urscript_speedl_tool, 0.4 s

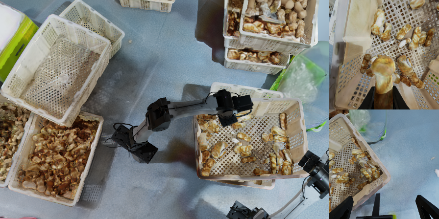R 575 1529 239, 27 89 37, 81 -1 -58, 95. L 259 1669 461, 16 99 4, 35 -1 -94, 26. Camera 2209, 0 96 29, 100 0 0

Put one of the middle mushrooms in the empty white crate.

speedl(in_tool([0.000, 0.000, 0.000, 0.00, 0.00, 0.00]), a=5) # right
rq_move(0) # right
speedl(in_tool([-0.084, -0.109, -0.052, 0.08, 0.01, -0.36]), a=5) # left
rq_move(192) # left
